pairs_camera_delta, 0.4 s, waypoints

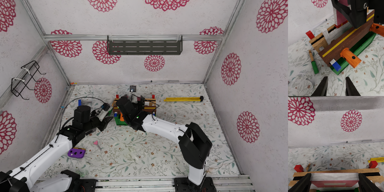R -58 4 818, 3 -56 83, 100 6 0, 79. L -193 112 806, 51 -18 84, 72 62 -31, 31. Camera 881, -1 -64 -77

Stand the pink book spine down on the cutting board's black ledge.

R: position x=-1 y=+0 z=-14 rotation rx=-2.7 ry=-0.6 rz=-2.0 grip=-42 | L: position x=+0 y=+0 z=+0 rotation rx=+0.1 ry=-0.1 rz=-0.1 grip=+1
